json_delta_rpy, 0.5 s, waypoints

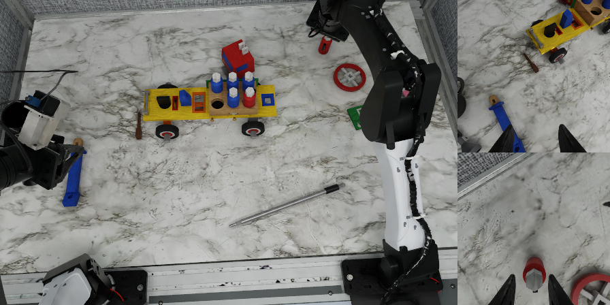R 593 -255 85, 45 -26 -86, -54 -84 -2, 32. L 239 312 212, 57 -34 -75, -51 -86 0, 43. Camera -24 27 790, 38 -1 -93, -5 -100 -1

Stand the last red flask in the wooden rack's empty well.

{"right": {"position": {"x": -1.6, "y": 0.0, "z": -15.0}, "rotation": {"roll": 0.3, "pitch": 1.9, "yaw": 0.5}, "grip": 0.36}, "left": {"position": {"x": 0.0, "y": 0.0, "z": -0.1}, "rotation": {"roll": 0.1, "pitch": 0.1, "yaw": 0.1}}}
